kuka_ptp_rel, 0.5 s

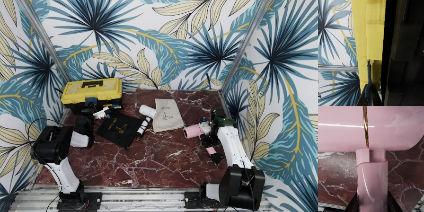R joints -8 76 60 -65 -2 -24, 245 -332 117, 13 1 -99, 27 -96 2, 33. L joints 0 108 36 77 -8 91, 475 322 165, 99 13 7, 7 1 -100, 5. Camera -111 -58 886, 62 -2 -78, -1 -100 2

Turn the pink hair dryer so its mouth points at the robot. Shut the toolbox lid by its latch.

R: PTP_REL {A1 0.40, A2 1.14, A3 -0.85, A4 -1.28, A5 -3.91, A6 -18.46}
R: GRIP(0.0)
L: PTP_REL {A1 -1.00, A2 -2.70, A3 -2.78, A4 0.04, A5 -1.07, A6 -0.10}
L: GRIP(46.2)
